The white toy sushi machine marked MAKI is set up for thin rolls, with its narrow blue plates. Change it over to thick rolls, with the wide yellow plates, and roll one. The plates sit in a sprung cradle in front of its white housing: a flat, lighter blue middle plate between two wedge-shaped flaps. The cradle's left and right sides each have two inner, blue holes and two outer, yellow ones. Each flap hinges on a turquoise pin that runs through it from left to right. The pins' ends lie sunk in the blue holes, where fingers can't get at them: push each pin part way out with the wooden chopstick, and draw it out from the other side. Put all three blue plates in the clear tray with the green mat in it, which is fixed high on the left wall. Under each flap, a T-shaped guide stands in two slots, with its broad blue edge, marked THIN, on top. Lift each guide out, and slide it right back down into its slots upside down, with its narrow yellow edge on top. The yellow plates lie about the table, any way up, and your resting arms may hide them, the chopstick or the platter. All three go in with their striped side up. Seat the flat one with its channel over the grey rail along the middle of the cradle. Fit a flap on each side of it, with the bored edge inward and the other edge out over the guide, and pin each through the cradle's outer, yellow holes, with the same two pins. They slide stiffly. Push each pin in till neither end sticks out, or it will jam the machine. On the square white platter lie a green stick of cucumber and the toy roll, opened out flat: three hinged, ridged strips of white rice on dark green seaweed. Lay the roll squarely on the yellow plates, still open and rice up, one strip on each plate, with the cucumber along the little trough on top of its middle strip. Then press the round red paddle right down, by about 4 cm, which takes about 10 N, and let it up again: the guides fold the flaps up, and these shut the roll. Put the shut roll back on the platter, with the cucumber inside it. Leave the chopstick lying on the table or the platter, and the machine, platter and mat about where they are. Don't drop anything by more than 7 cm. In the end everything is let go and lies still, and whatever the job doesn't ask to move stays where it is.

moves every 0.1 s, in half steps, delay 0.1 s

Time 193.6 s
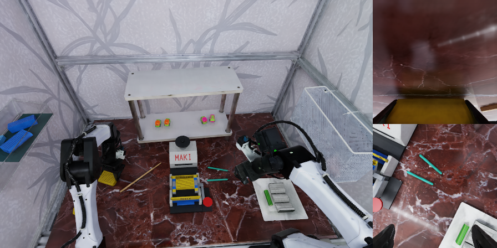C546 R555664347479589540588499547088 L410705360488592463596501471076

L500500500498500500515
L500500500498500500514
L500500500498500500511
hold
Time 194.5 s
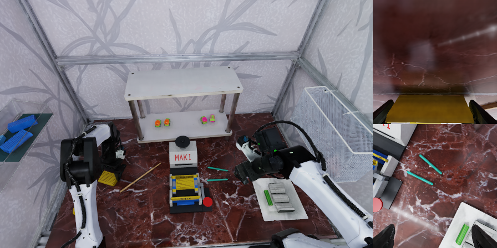C546 R555664347479589540588499547088 L410704360488592463596501471089

L503466505
L503462521516500496500
L504468532531502491500
L502472532553504485500
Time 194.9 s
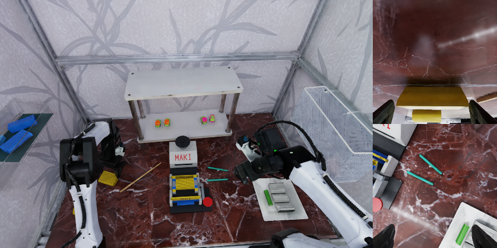C546 R555664347479589540588499547088 L410700362488593466596501471089

L499474535573506481500
L494474525580506479500
L489476528582506479500
L491482527573506481500
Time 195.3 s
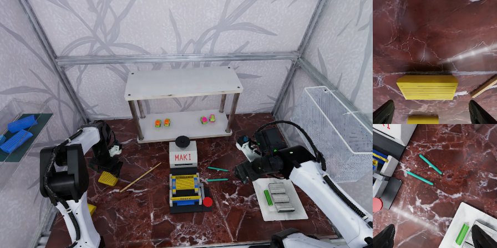C546 R555664347479589540588499547088 L411696359495599487596501472089

L492488523564506485500
L496494517548506489500
L495496513537504493500
L495496519528506497500
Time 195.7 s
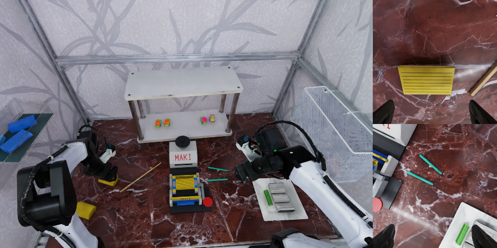C546 R555664347479589540588499547088 L410694355504599512596499473089

L494498523521506499500
L496498526516504500500
L494500523514504502500
L495500521514504502500
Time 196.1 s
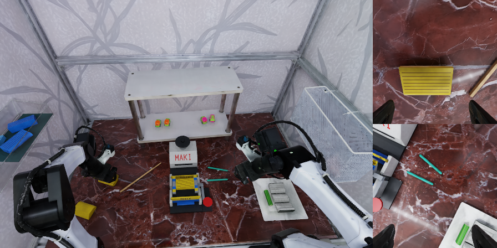C546 R555664347479589540588499547088 L410693355506598518596499473089

L495500521514504502500
L494500517512502501500
L494496515510502501500
L497496512506500501500
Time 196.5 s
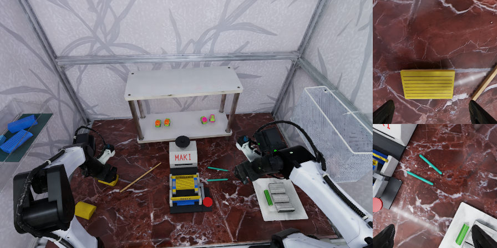C546 R555664347479589540588499547088 L410694356507597522596500471089

L499498506
L501500502
hold
hold
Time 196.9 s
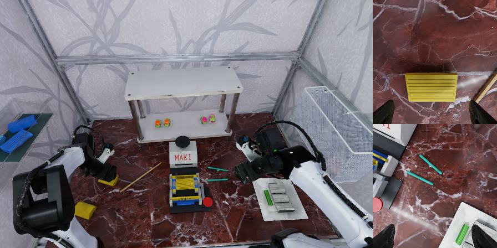C546 R555664347479589540588499547088 L409693358506597524596501471089

hold
L500506502
L499510506500500498500
L499514510
L499520512502500499500
L502532515
L502542515501500496500
L505550512
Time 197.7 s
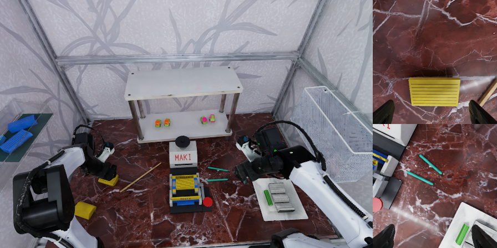C546 R555664347479589540588499547088 L409694360506596527596502471089

L504548509
L504542509
L504534507
L505534503
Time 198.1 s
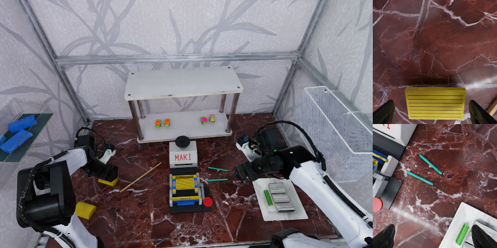C546 R555664347479589540588499547088 L409699361506596528596502471089

L508534500495498497500
L509538498493498496500
L509538498493498496500
L509532496492500498500
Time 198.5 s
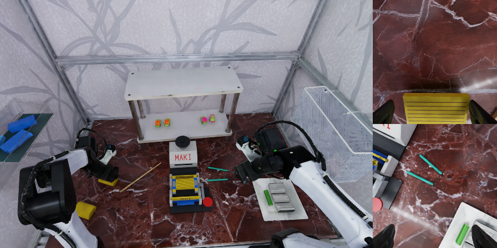C546 R555664347479589540588499547088 L409701362507596528596502471089

L507526496494500499500
L507522496494500499500
L505522495494498499500
L505522495494498499500
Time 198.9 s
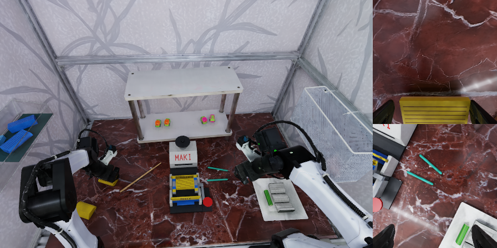C546 R555664347479589540588499547088 L409702362507596528596502471089

L505522495494498499500
L503518495494498499500
L501512496
L499504498
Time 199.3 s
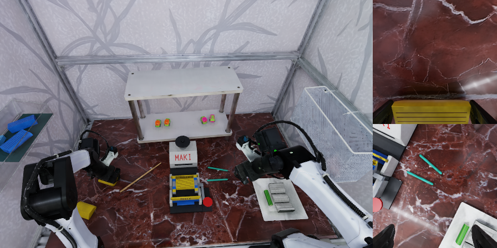C546 R555664347479589540588499547088 L410704361507596526596500471089

hold
L498500500500500500477
L500500500500500500477
L500500500500500500487
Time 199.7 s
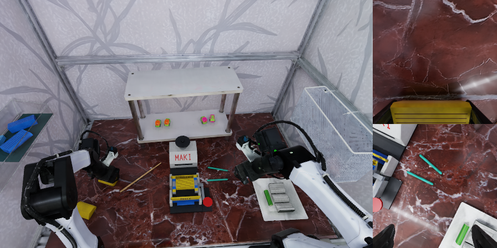C546 R555664347479589540588499547088 L410705361508596525596500472079

L500500500500500500491
L498500500500500500491
L500500500500500500491
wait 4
R483506510510474511494 L502476490494500499490
R466512520520448519494 L505452481490500498490
R462532528529426526485 L511432482488496497490
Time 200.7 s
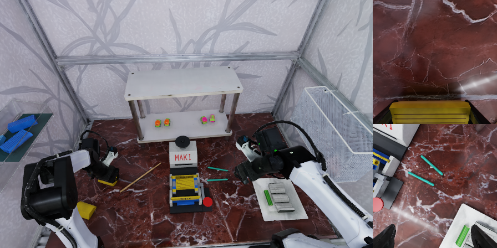C546 R555664348476588540586500551085 L410704361508597524596499472076

R459544531536410530488 L514414493494490499490
R464562530537402534481 L537412501493480504490
R466572528536398536486 L558420500488472507490
R471578526536398536480 L594422489481464512490
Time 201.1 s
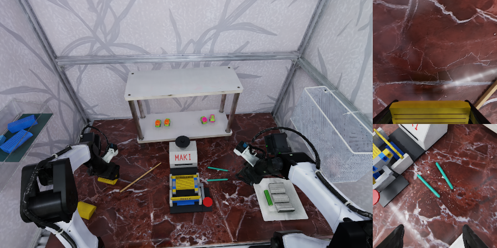C546 R553673351454581537567504574066 L412698359508598519597497475076

R472576522538402538486 L614418475477458517490
R476570514532410537482 L628412477480456522490
R478558513528420538489 L633410480485456525490
R482542512522434535488 L633426497491458527490
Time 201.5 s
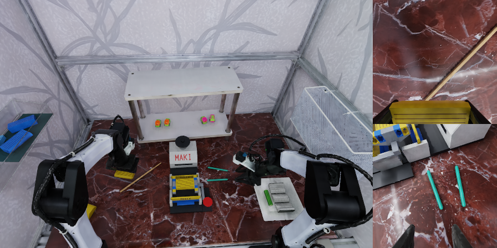C546 R552691356428568514524505597039 L437686360499599510599502486076

R485536502511446530493 L632448507493462529490
R485526494502464525492 L632468507497464528490
R487518493495476521495 L635474503503468528490
R488504482489486518500 L626478491508472525490
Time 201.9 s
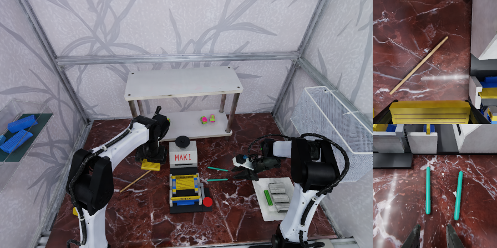C546 R551699362421561502500497600028 L462680364490599510599511495076

R489498479488494515500 L616480482511476523490
R490492475486498513500 L591484474510482519490
R492494475485500511500 L571488473510486517490
R492494475483500510500 L543486476508490517490
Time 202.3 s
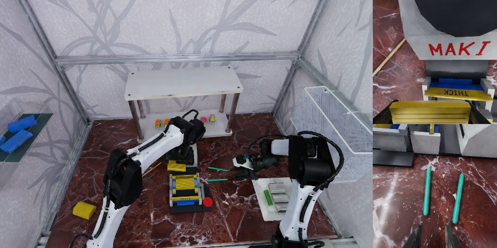C546 R551700363419559498493494600026 L490680363482597515598518502076

R492496475483502510500 L525486484507492514490
R493496478485502509500 L500484492505494514490
R496498484488502505500 L484482496503494511490
R497500487491500504500 L476482498503496511490
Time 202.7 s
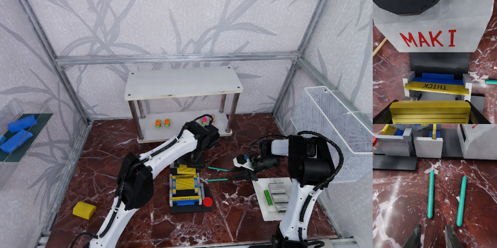C546 R550699361417556497494497600026 L499681360480597517598519504076

R498502491493500502500 L480482499502496509490
R499502496 L480482499502498509490
L480482499502498509490
L484484500502498507490
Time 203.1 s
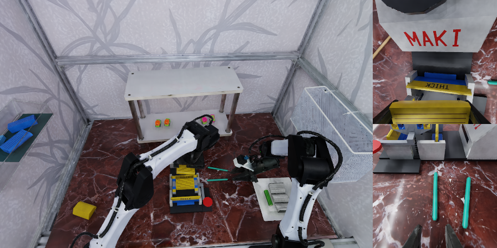C546 R550699359416554494494502600026 L498680360478596517598521506076

L489488501
L494492500
L496494501
hold
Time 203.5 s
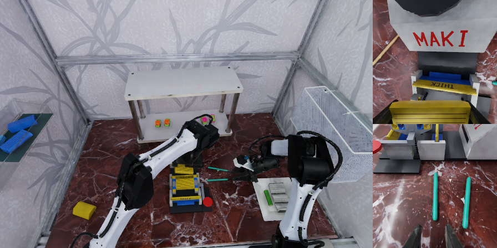C546 R550699359416554494494502600026 L496679360475595517597524506076

hold
hold
R487508509504502499500
R473516516505506497500
R464520512505506497500
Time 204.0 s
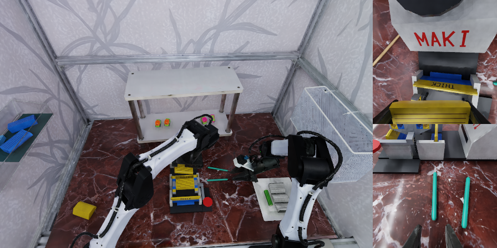C546 R550700360416554495495501600026 L496679360475595517597524507076

R457516506
R466506510506502500500
R477504511506502500500
R483502510508502502500
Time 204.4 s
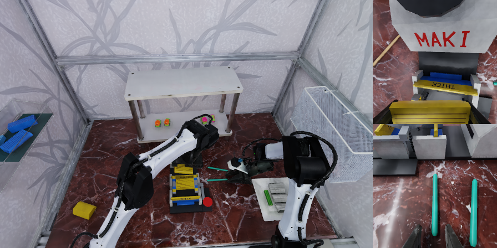C546 R544704359417555495495502600026 L496679360475595517597524507076

R484504504
R484506500
R484508500502500500500
R487506501
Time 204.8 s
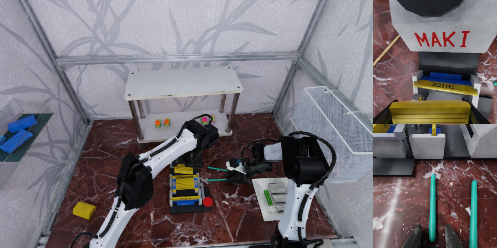C546 R543705359417555496496500600026 L496679360475595517597524507076

R489508501
R492512500
R492512498
R492512498
